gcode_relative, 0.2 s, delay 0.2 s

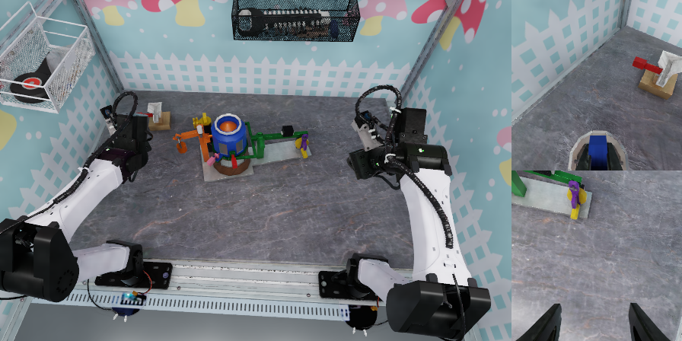R 264 -286 230, 58 17 -79, 40 -91 10, 54. L 321 365 186, 66 53 -53, 63 -78 0, 12. Camera -198 -32 845, 56 2 -83, 5 -100 1

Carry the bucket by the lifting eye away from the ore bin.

T1 G91 G1 X-3.1 Y-4.3 Z-0.7 A0.3 B0.9 C-1.6 S55.0
T2 G91 G1 X-0.4 Y2.2 Z-9.0 A0.2 B-0.1 C0.3 S0.0
